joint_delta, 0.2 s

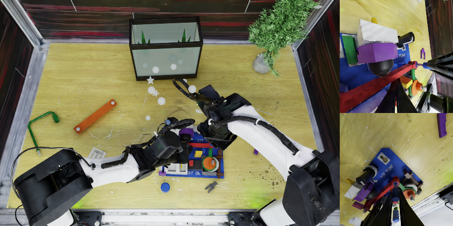R joints 30 96 71 -65 1 77, 252 -159 96, 0 -3 -100, -73 -68 2, 14. L joints -58 104 47 18 4 -56, 236 -82 51, 35 -68 -64, -19 -72 66, 0. Camera 4 -5 857, 42 -1 -91, 0 -100 1

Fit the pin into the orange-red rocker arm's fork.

R499499487513497500494
